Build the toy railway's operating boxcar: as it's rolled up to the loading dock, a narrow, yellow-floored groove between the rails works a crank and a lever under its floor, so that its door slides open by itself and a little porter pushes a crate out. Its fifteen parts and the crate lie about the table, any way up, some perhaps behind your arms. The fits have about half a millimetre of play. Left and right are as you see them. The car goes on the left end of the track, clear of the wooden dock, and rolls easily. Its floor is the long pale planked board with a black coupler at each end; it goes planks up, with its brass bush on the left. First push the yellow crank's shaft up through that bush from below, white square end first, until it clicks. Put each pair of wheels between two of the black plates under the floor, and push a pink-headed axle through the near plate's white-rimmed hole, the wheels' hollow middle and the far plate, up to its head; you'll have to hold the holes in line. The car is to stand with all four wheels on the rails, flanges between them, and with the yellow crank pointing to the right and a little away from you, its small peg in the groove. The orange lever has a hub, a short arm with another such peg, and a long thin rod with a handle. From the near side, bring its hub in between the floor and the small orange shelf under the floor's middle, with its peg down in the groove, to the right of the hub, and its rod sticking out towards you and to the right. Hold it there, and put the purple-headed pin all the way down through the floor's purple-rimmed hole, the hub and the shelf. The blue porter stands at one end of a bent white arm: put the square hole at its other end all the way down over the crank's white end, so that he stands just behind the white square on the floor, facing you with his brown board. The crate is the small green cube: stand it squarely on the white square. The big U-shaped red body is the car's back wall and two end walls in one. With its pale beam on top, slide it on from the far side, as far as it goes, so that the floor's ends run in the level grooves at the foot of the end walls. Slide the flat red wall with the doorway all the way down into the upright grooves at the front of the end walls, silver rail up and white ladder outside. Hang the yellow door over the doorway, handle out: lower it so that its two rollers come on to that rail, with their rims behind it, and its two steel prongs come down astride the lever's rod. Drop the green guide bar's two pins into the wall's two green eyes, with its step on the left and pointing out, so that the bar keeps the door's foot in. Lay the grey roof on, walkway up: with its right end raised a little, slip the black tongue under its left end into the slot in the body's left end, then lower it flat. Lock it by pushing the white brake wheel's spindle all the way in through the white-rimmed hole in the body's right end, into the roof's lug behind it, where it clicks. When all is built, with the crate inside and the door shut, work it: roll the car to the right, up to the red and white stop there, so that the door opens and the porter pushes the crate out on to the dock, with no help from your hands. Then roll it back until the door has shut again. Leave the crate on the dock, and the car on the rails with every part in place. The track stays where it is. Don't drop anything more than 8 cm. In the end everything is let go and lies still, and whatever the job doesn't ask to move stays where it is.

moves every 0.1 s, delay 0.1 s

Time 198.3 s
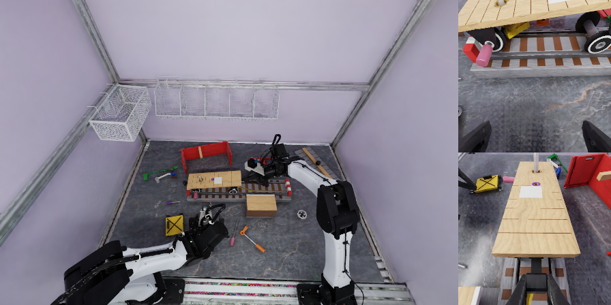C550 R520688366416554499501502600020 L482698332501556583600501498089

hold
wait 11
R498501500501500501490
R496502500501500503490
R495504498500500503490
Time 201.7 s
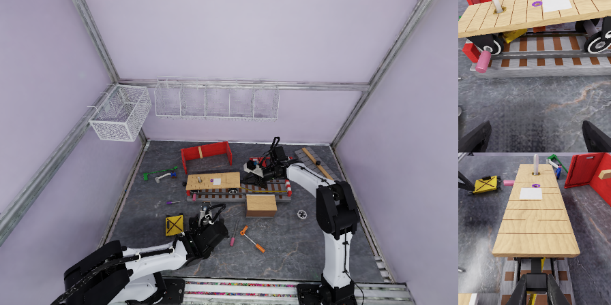C550 R518689366415552500502503600020 L482698332501556583600501498089

hold
hold
hold
hold
R500500499
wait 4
R501501502501500501490
R502503505502500503490
R502504505502500504490
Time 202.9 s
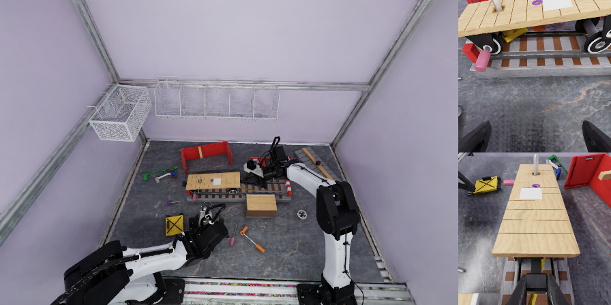C550 R518690365415552500502503600020 L482698332501556583600501498089

R501505504502500505490
R500505504501499506490
R501506504500499506490
R502507504499500506490
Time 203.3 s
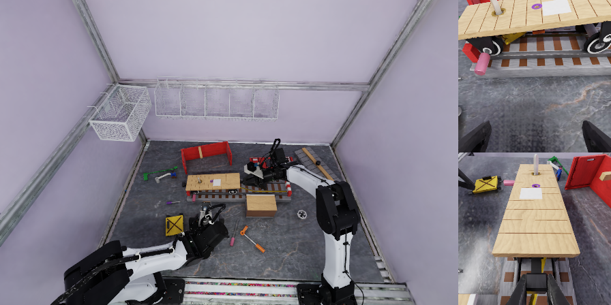C550 R518691365413550500501501600020 L482698332501556583600501498089

R503510502497500505490
R502511502497500504490
R501508502497500503490
R500508503498500503490
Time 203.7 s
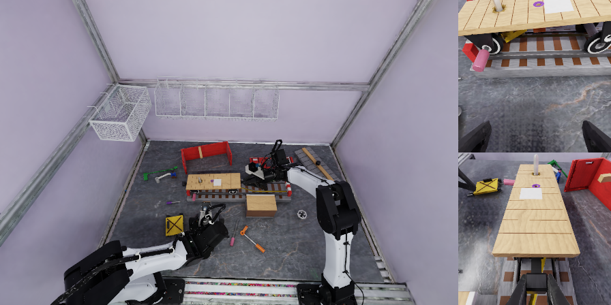C550 R518691365412548501501501600020 L482698332501556583600501498089

R501508502497500502490
R501508502497500502490
R501508502497500502490
R501508502
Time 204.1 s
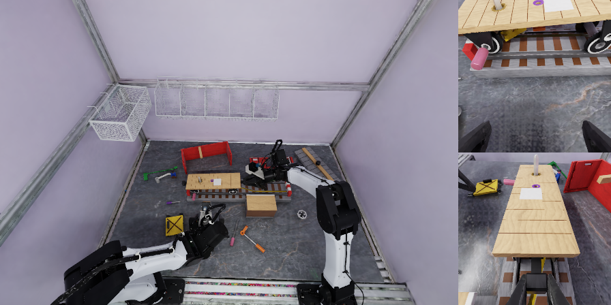C550 R518691365412547501501501600020 L482698332501556583600501498089

R500509501
R500509500
R500507500
R500503500
